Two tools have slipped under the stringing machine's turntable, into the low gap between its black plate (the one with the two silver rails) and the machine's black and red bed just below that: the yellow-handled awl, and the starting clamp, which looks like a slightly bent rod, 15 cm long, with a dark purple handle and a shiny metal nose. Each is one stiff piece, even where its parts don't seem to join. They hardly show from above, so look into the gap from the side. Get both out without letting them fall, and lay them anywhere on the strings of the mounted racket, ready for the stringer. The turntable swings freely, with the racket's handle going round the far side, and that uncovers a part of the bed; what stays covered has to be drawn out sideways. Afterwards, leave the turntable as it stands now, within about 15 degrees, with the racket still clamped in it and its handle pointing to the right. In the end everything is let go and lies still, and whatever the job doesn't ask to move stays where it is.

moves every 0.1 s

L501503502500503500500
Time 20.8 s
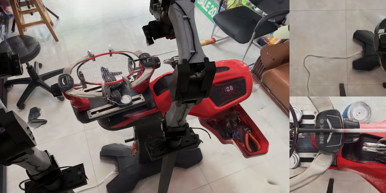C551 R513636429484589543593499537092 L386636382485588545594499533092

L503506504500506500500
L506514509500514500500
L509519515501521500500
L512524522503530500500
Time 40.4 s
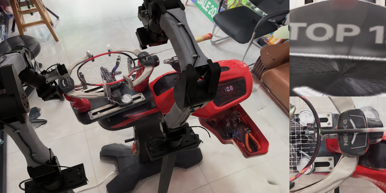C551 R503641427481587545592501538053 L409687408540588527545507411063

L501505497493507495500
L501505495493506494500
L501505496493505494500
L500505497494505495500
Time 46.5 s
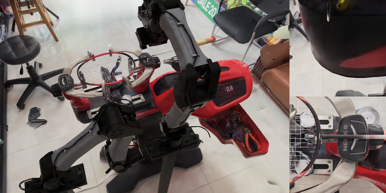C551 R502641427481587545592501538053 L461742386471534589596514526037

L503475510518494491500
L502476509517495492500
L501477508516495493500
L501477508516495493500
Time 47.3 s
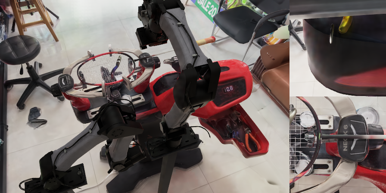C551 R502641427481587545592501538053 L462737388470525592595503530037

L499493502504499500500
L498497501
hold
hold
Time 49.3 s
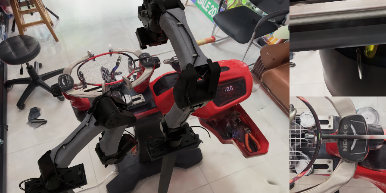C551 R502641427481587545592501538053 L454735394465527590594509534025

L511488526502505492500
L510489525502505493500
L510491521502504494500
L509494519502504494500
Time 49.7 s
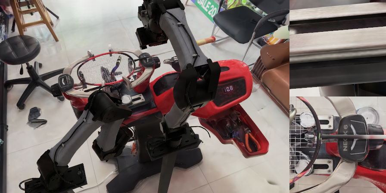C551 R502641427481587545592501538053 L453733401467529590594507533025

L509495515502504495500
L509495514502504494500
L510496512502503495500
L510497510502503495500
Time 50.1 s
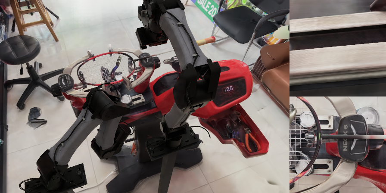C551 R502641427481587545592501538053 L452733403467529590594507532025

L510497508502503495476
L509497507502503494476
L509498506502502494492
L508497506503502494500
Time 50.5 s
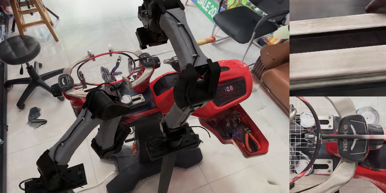C551 R502641427481587545592501538053 L453733404469529590595506531000

L508498505502502495500
L505498504502501496500
L503500501
L501500499
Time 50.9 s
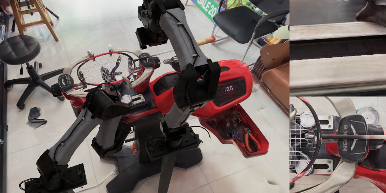C551 R502641427481587545592501538053 L455732405471529591595502530000

L501500496
L502499493
L503499489
L502499487
L501498486
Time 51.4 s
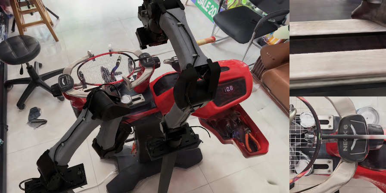C551 R502641427481587545592501538053 L456732404473529592596499529000

L499498485499499503500
L497497486499498503500
L497496486500497503500
L497494488500497503500
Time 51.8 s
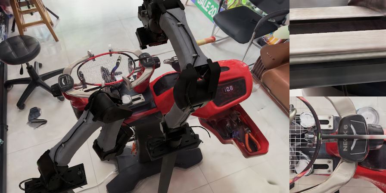C551 R502641427481587545592501538053 L457733401474530592596500528000

L497493489501497503500
L497492492501497503500
L497491494501497503500
L497490495501498502500
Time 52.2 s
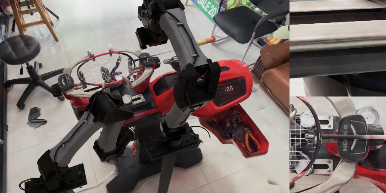C551 R502641427481587545592501538053 L457734400473530591596500528000

L497490495501498502500
L498489496501498502500
L498489496502498502500
L499491497
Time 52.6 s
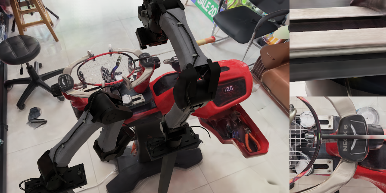C551 R502641427481587545592501538053 L457732400472530591596500529000

L498496497
L497500498
L498500499
hold
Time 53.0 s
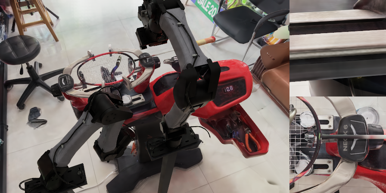C551 R502641427481587545592501538053 L456731399470528591595502530000

hold
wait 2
L501500499500500499514
L502500498500500499506
L503500495500500500507
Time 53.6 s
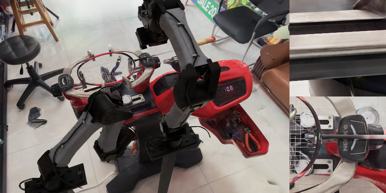C551 R502641427481587545592501538053 L457731399471528591595501530007

L504500493
L505501492501498501513
L507502492501496501509
L503503494501496501514
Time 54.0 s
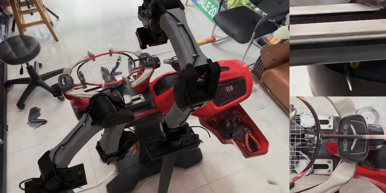C551 R502641427481587545592501538053 L459731396470528591595502530020

L502501498501497500510
L498501500501497501506
L498501501
hold
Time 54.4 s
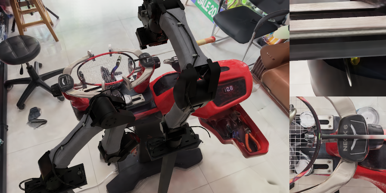C551 R502641427481587545592501538053 L459731395468527591595503532028

L501500502
hold
hold
hold
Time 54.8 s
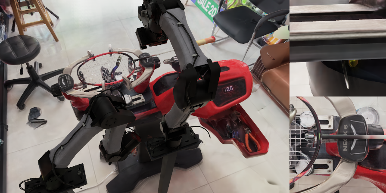C551 R502641427481587545592501538053 L459731396468526591594502533028

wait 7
L499501502
L500501504
L501502508500501501505
L501502512500501501505
L500503518500502501506
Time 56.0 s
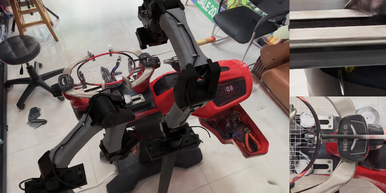C551 R502641427481587545592501538053 L460730398467525591594502533033

L499506520
L500508520499503501500
L502507519499504500500
L502506518500504499500
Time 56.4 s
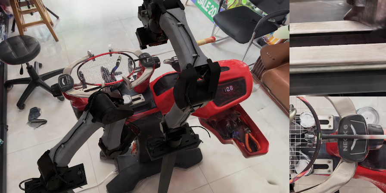C551 R502641427481587545592501538053 L458731403465524591594504535036

L501506516499505498500
L501506512499504498500
L502506511499504498500
L503506510499505498500
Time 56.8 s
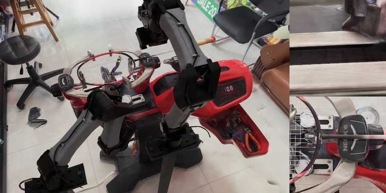C551 R502641427481587545592501538053 L458731406465524591594504535036

L502507508499504498500
L501507508499504499500
L502507508499504498500
L502507508499504498500
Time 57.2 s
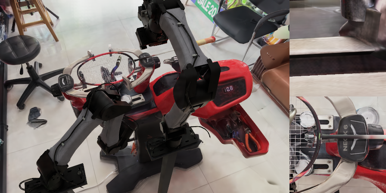C551 R502641427481587545592501538053 L457731409466524591594504534036

L501507507499504498500
L501506507500504498500
L502505506500503498500
L502504506501503497495
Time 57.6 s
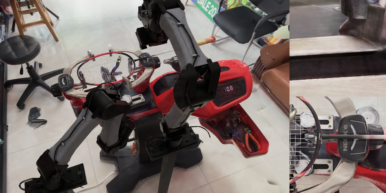C551 R502641427481587545592501538053 L457732409466525591594505534036

L503503505501503497495
L503503505501503497494
L503503504501503497494
L503503504501503497494
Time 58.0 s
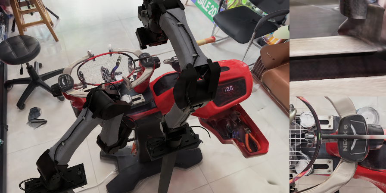C551 R502641427481587545592501538053 L457732410467525591594504533026

L502503504500503498494
L502503503500502498494
L501503502499502499494
L500502501499501500494
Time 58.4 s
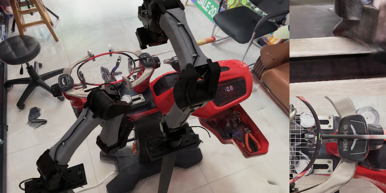C551 R502641427481587545592501538053 L458732411469524592595502531018

L499502501499500501494
L498503500499500500494
L498502500499500500495
L498503500499500499495
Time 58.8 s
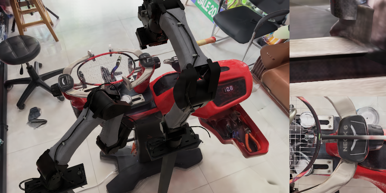C551 R502641427481587545592501538053 L458732411469524592595504531012

L498502500499499499495
L498502500500499498495
L499503500500499498495
L500503500500500497495
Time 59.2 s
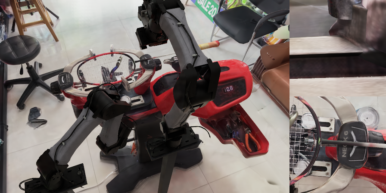C551 R502641427481587545592501538053 L457732411468524592595505531000

L500502500500500497500
L500502500
L500502500
L500502500499500499507
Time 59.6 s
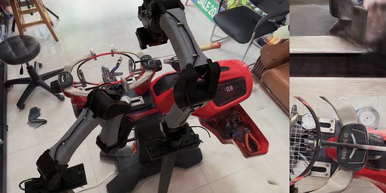C551 R502641427481587545592501538053 L457732411468524592595503532000

L500502500
L500502500
L500502500
L500502500
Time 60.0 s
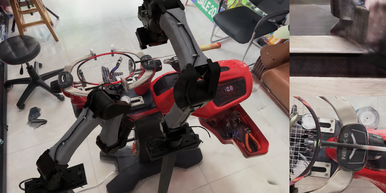C551 R502641427481587545592501538053 L457732411468524592595502532000

L500502500
L500502500
L500502500
L500502500
L500502500
L500502500
L500502500
L500502500
R501503498499501501495 L500502500
R503505496498503503495 L500502500
R506513492494506506484 L500502500
R508518487492508510487 L500502500
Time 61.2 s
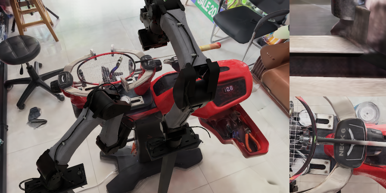C551 R505644426482589542594503535040 L457732411468524592595502532000

R507523481490511515485 L500502500
R505524477489512518491 L500502500
R502525476489514520494 L500502500
R498525477489514521500 L500502500
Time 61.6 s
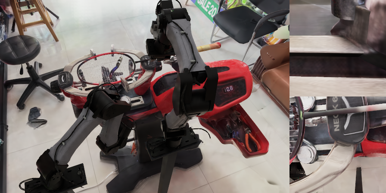C551 R509654419475591532596519519028 L457732411468524592595502532000

R495526478489514521500 L500502500
R493525478489515521500 L500502500
R491525479489515521500 L500502500
R490525480489516521500 L500502500
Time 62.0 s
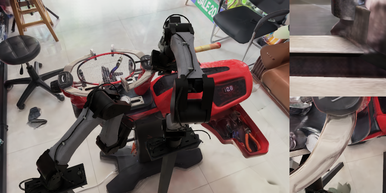C551 R510664413466591525594535501028 L457732411468524592595502532000

R488525482489516521500 L500502500
R487525483489516521500 L500502500
R486525485489516521500 L500502500
R486525486488517520500 L500502500
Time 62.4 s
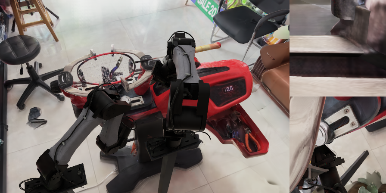C551 R509675407455587519585548480028 L457732411468524592595502532000

R485524488488517520500 L500502500
R484524490488517520500 L500502500
R484524492488517520500 L500502500
R484524493488517520500 L500502500
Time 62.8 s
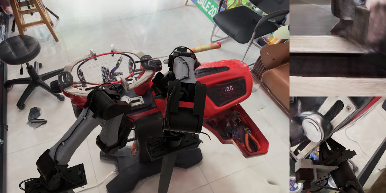C551 R506686402444581515569557456028 L457732411468524592595502532000

R484523496488518520500 L500502500
R484523497487518520500 L500502500
R483522499486517520500 L500502500
R483522501486517520500 L500502500
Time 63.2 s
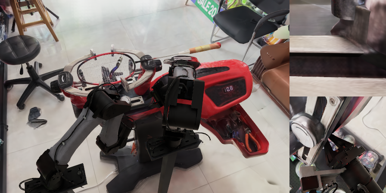C551 R502696399434574515551558437028 L457732411468524592595502532000

R483521503486517520500 L500502500
R484520505486518520500 L500502500
R484518507486517520500 L500502500
R484517509486517521500 L500502500
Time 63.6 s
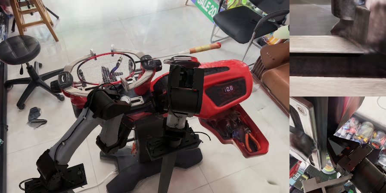C551 R499704399427567515533553422028 L457732411468524592595502532000

R484515512487516520500 L500502500
R486512512488514519500 L500502500
R487507513491512517500 L500502500
R489503512494509515500 L500502500
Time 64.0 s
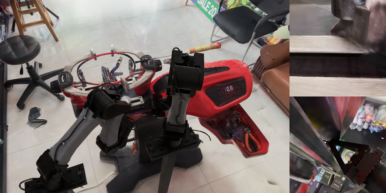C551 R496711401420558517513544411028 L457732411468524592595502532000

R489501509495507513500 L500502500
R490500506495506512500 L500502500
R490500503494505511500 L500502500
R490499500495503510500 L500502500
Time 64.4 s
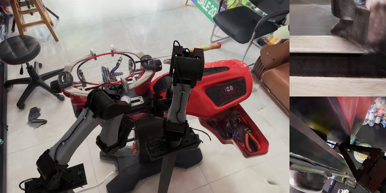C551 R495714405418552521502541409028 L457732411468524592595502532000

R490499499495502510500 L500502500
R490500498494502510500 L500502500
R490499496495501509500 L500502500
R491497495496500507500 L500502500
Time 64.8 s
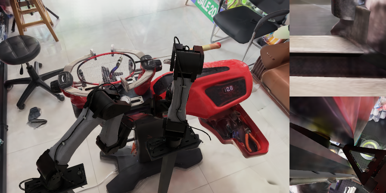C551 R494716406416550522498538408028 L457732411468524592595502532000

R492494494497499506500 L500502500
R493494493497498506500 L500502500
R493495492497498506500 L500502500
R493495492497498506500 L500502500
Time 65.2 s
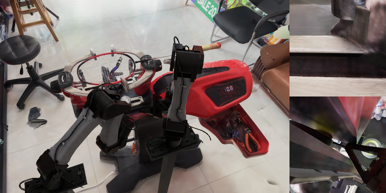C551 R494715407415548523497538408028 L457732411468524592595502532000

R494496492497498505500 L500502500
R496498493497499503500 L500502500
R497499495497499502500 L500502500
R498501495497500501500 L500502500
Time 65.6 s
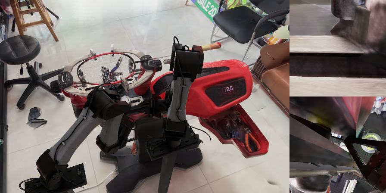C551 R493714406414545522497538408028 L457732411468524592595502532000

R499501496 L500502500
R500501497 L500502500
L500502500
L500502500
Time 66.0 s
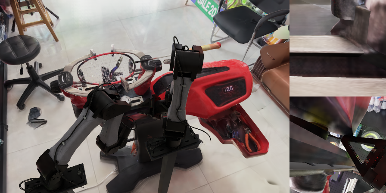C551 R492714405413545520497536407028 L457732411468524592595502532000

L500502500
L500502500
L500502499500499501500
L500502498501498502500
L501502497502497502500
L502502496503495503500
L502502495504494503500
L502502493504494504500
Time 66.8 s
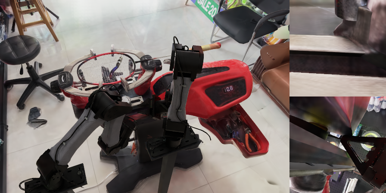C551 R492714405413545520497535407028 L457732411464520591593501537000

L502502492504495504500
L502502492502496504500
L502503492501497504500
L501503492500498504500
